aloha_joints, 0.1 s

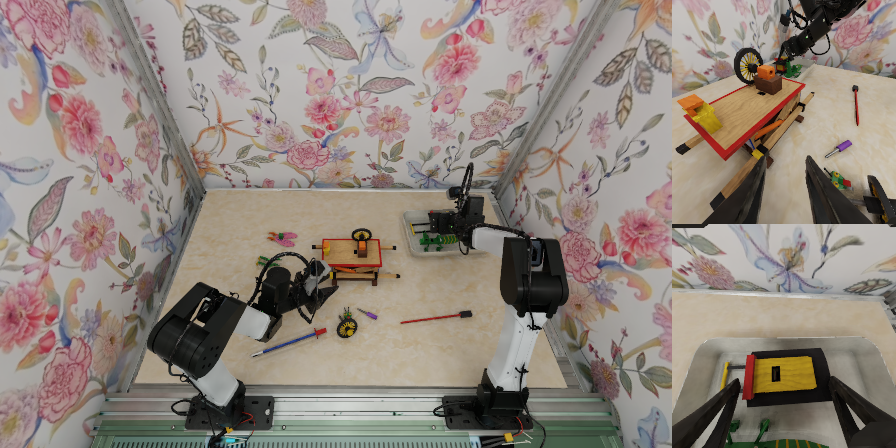R joints -2 119 76 5 -4 -4, 556 -311 72, 78 4 -62, 6 -100 1, 90. L joints -25 94 21 52 30 10, 304 71 89, 53 -79 -30, -83 -55 0, 40. Camera -137 60 876, 64 -1 -77, 0 -100 1
[-0.435, 1.648, 0.370, 0.916, 0.521, 0.176, 0.43, -0.027, 2.078, 1.321, 0.084, -0.065, -0.067, 0.98]

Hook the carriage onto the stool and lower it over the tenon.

[-0.435, 1.648, 0.370, 0.915, 0.521, 0.176, 0.44, -0.018, 2.087, 1.337, 0.086, -0.060, -0.050, 0.98]
